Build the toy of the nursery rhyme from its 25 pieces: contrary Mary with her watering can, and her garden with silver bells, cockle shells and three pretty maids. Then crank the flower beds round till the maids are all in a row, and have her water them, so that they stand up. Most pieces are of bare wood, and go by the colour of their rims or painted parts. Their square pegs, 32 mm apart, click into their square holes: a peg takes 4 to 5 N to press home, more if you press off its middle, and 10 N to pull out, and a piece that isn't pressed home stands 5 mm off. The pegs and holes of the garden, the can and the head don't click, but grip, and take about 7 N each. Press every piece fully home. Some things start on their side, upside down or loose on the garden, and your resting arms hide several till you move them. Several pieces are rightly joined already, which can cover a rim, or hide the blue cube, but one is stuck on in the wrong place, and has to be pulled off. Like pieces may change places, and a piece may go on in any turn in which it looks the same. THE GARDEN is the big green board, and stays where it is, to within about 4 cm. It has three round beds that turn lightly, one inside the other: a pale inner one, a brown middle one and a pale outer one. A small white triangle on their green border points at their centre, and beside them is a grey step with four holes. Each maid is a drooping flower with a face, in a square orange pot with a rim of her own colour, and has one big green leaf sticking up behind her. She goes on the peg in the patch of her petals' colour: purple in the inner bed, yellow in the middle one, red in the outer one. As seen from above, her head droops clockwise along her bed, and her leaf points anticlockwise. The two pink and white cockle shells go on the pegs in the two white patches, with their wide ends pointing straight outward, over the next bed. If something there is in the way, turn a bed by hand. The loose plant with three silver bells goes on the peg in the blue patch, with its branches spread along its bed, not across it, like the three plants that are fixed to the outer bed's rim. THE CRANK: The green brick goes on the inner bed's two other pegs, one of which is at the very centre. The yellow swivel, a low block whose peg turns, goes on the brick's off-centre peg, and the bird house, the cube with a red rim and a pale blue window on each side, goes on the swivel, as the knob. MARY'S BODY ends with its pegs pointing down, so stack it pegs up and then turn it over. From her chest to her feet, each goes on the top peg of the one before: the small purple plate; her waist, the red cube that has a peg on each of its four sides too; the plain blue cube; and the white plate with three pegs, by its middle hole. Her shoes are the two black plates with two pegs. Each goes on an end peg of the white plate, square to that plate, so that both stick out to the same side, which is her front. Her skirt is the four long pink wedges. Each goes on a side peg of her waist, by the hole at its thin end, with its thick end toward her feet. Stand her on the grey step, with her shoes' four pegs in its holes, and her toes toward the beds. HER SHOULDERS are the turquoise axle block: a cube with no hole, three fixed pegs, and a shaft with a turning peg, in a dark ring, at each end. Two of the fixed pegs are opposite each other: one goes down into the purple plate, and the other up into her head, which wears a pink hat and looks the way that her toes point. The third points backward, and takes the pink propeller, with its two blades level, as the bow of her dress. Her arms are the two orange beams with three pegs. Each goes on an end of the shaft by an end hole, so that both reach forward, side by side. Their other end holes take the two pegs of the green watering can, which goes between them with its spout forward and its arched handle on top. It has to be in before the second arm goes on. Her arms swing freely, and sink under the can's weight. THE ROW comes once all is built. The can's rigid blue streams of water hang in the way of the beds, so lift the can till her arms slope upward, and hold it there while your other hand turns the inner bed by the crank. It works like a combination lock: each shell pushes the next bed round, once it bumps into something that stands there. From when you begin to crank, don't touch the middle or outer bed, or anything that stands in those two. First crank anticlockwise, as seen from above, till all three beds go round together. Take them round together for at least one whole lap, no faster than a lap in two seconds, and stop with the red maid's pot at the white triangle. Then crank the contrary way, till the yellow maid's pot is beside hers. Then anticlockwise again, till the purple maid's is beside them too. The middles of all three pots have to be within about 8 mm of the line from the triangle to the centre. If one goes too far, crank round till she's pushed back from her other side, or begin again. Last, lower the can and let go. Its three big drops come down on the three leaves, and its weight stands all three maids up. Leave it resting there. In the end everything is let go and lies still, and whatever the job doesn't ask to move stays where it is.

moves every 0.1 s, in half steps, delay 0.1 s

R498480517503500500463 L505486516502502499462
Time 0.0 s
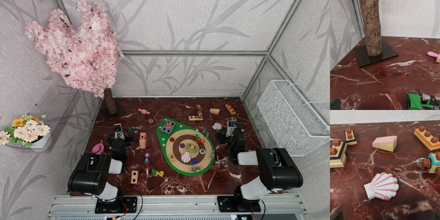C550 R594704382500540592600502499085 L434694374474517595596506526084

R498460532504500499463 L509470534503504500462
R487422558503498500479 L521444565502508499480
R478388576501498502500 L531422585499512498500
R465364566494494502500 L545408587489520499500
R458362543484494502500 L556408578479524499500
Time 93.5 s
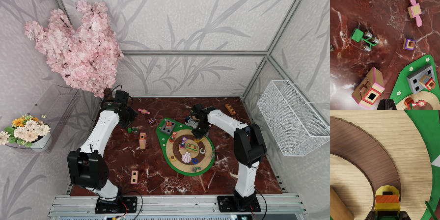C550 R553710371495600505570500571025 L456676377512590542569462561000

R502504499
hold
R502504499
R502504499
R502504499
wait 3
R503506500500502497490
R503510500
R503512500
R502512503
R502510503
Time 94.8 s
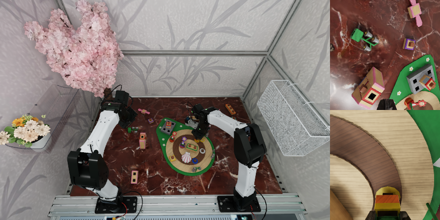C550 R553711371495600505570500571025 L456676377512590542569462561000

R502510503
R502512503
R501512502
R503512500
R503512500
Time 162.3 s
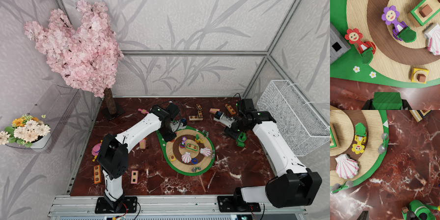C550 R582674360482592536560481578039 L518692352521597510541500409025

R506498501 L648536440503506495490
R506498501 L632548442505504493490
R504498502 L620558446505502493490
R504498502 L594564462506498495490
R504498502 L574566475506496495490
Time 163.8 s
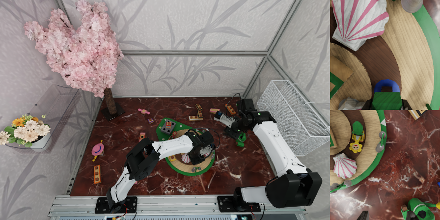C550 R583674360484592536561480577039 L546712336522597508533500406025

L503494508
L503494508
L503494508
L503494508
L503494508
L503494508
L503494508
L503494508
L502494506
L501494504
L500494503
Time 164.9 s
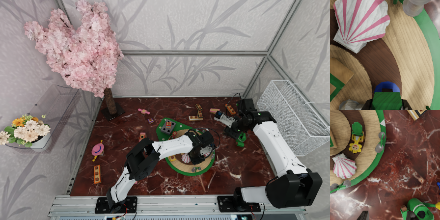C550 R583674360484592537561480577039 L546712337523597508534500406025

L500494503
L500494503
L500494503
L498494501
L498494501
L500494500
L501492502
L501492502
L501500502
L501506502
L502512499
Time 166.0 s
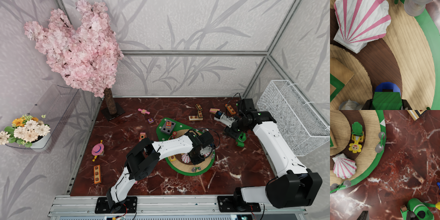C550 R583674360484592537561480577039 L546713337523597509534500406025

L502512499
L503508500
L502502503
hold
hold
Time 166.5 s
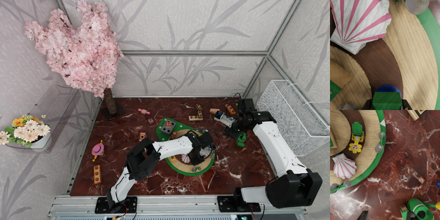C550 R583674360484592537561480577039 L547714337524597509535500406025

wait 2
L502504499
L502508499498500501490
L502510499
L500512500
L499514498
L499516498
L499518498
L499516498
L500514497
L500514497
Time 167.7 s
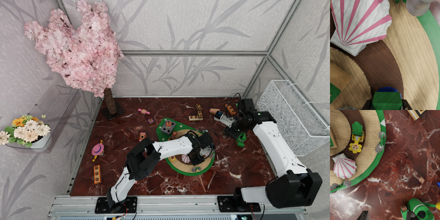C550 R583674360484592537561480577039 L547714337524597509535500406025

L499514498
L499514498
L499514498
L499514498
L499514498
L499514498
L499514498
L499514498
L499514498
L498514497
L499514498
L498514497
L498514497
L498514497
L495514497
L495514497
L495514497
L495514497
L495514497
L495514497
L495514497
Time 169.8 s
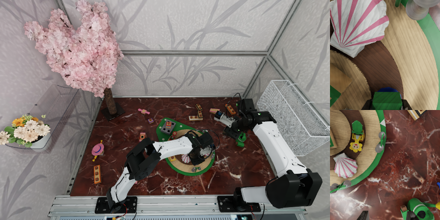C550 R583674360484592537561480577039 L548714337526596510535500406025

L493512495
L492512496498500507490
L492512496498500507490
L490512497498500507490
L490512497498500507490
L489512496498500507490
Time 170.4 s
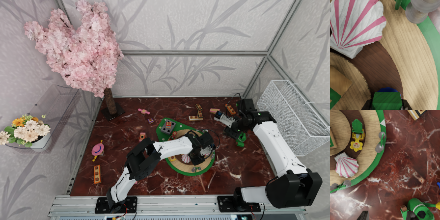C550 R583674360484592537561480577039 L548714337526596510535500406025

L496500498498500504490
L500488500501500502490
L494486499498500504490
L488484497498500507490
L488478497498500507490
L490470497
L496470498
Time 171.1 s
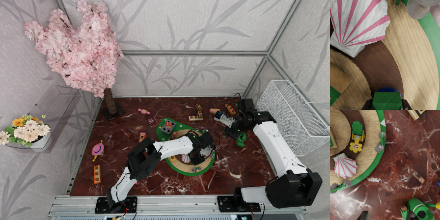C550 R583674360484592537561480577039 L546715337522597508535500406025

L500470500
L504474502
L507478505
L509480505503500495490
L509484505503500495490
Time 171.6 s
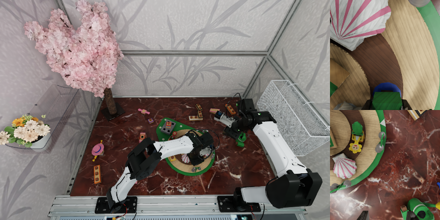C550 R583674360484592537561480577039 L546715336521598507535500406025

L509482505503500495490
L508482507503500495490
L507480505503500495490
L507480505503500495490
L508480504503500495490
L507480505503500495490
L507480505503500495490
L507480505503500495490
L507480505503500495490
L507480505503500495490
L507480505503500495490
L507480505503500495490
L505482503
L505482503
L505482503
L504482502
L504482502
L504482502
L504482502
L504482502
L504484502
L505484503
L504486502
